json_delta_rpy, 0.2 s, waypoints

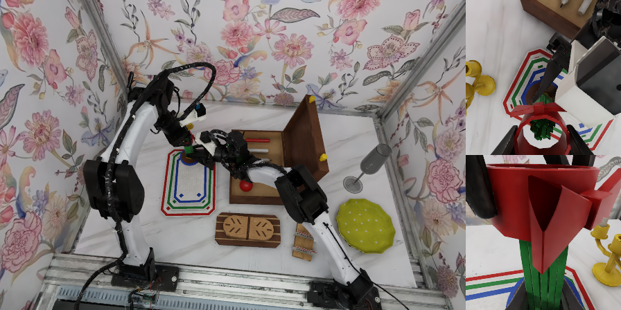R 410 226 104, 6 99 -11, 100 -6 -1, 25. L 408 234 192, 21 -30 -93, -82 -58 0, 45. Camera -101 41 899, 54 4 -84, 9 -100 2

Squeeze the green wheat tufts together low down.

{"right": {"position": {"x": -0.1, "y": 0.1, "z": 0.1}, "rotation": {"roll": -0.1, "pitch": 0.1, "yaw": 0.1}, "grip": 0.20}, "left": {"position": {"x": 1.5, "y": -2.7, "z": -11.8}, "rotation": {"roll": -0.6, "pitch": -1.6, "yaw": 0.6}, "grip": 0.41}}
